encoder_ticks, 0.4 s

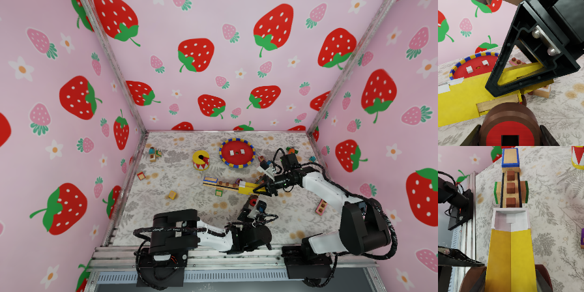R joints 13 83 51 -37 -61 -34, 243 -95 167, -3 89 -46, 85 -21 -48, 38. L joints -85 104 48 27 -64 -16, 181 -83 151, 93 -32 -21, -35 -92 -17, 51. Camera -114 86 904, 63 -2 -78, -2 -100 2
2195,2996,2630,1626,1356,1658,38,1082,3229,2596,2352,1320,1867,51

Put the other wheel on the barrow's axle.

2192,2998,2631,1622,1363,1656,0,1079,3228,2594,2345,1313,1864,10
